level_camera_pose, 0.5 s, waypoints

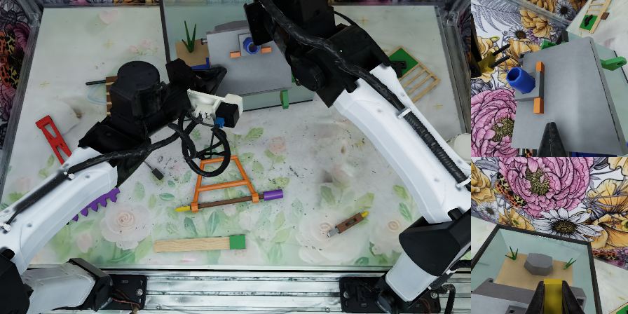R 44 489 464, -21 43 88, 95 -14 30, 17. L -39 589 381, 70 24 67, 6 92 -39, 0. Camera 844, -1 94 34, 100 2 0
R511622366479543588595486530017 L490647345570524567506592461000

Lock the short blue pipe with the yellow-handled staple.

R504621374484535592598498518000
